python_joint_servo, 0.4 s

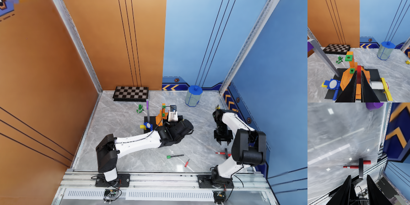R joints -7 94 63 -76 22 13, 203 -396 87, -32 -35 -88, -22 -88 43, 34. L joints -69 100 82 -21 -65 -36, 303 -35 274, 97 4 -26, 4 -100 0, 9. Camera -131 52 897, 64 1 -77, 1 -100 -1
right.servo_j([-0.126, 1.647, 1.097, -1.321, 0.385, 0.223])
right.gripper.move(0.034)
left.servo_j([-1.197, 1.741, 1.440, -0.374, -1.136, -0.625])
left.gripper.move(0.009)

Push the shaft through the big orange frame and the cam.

right.servo_j([-0.129, 1.648, 1.094, -1.342, 0.398, 0.224])
left.gripper.move(0.000)
